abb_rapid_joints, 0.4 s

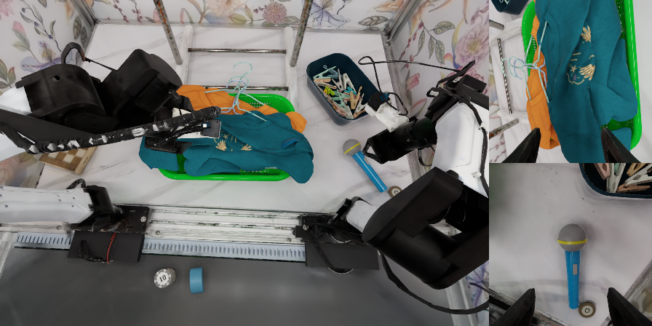R joints -34 69 52 -66 -15 -64, 196 -382 130, 26 15 -95, 52 -85 1, 71. L joints -58 67 68 -60 -7 43, 167 75 231, 38 -36 -85, -90 8 -44, 63. Camera -104 -58 700, 38 2 -92, 5 -100 0
T_ROB_R: MoveAbsJ [-33.9,68.7,52.0,-65.8,-15.0,-64.2], vmax, fine, tool0;
T_ROB_R: g_MoveTo 71.4;
T_ROB_L: MoveAbsJ [-57.5,67.2,67.9,-60.5,-6.8,43.5], vmax, fine, tool0;
T_ROB_L: g_MoveTo 63.1;

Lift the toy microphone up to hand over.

T_ROB_R: MoveAbsJ [-34.6,68.2,53.0,-69.3,-14.4,-66.5], vmax, fine, tool0;
T_ROB_R: g_MoveTo 70.4;
T_ROB_L: MoveAbsJ [-85.9,71.8,66.3,-70.2,-5.2,50.1], vmax, fine, tool0;
T_ROB_L: g_MoveTo 62.1;
